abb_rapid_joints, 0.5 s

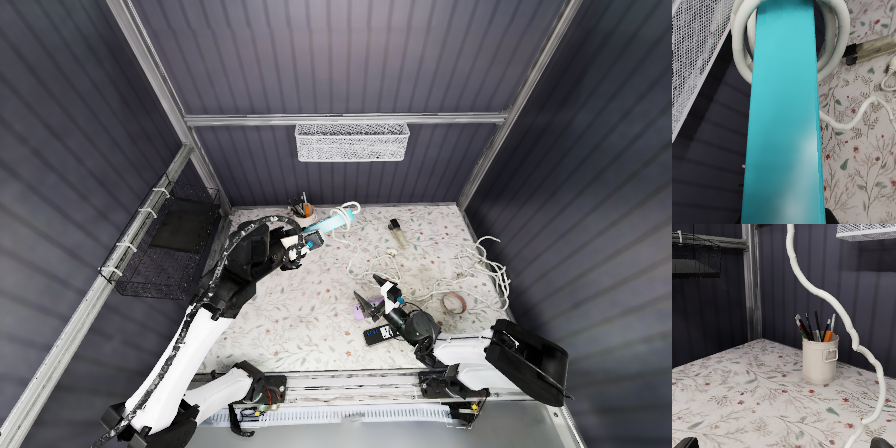R joints 52 78 9 77 11 -2, 235 -48 207, 75 65 13, 66 -75 0, 80. L joints -29 64 81 -40 6 51, 292 126 397, 76 -53 -38, -61 -37 -70, 30. Camera -86 49 912, 63 -1 -78, -2 -100 -1
T_ROB_R: MoveAbsJ [52.5,78.2,9.1,76.7,11.4,-2.1], vmax, fine, tool0;
T_ROB_R: g_MoveTo 79.6;
T_ROB_L: MoveAbsJ [-29.1,63.8,81.1,-39.6,5.5,51.4], vmax, fine, tool0;
T_ROB_L: g_MoveTo 30.0;

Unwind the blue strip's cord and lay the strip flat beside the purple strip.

T_ROB_R: MoveAbsJ [43.2,84.7,17.0,74.6,2.2,-11.4], vmax, fine, tool0;
T_ROB_R: g_MoveTo 79.5;
T_ROB_L: g_MoveTo 0.0;
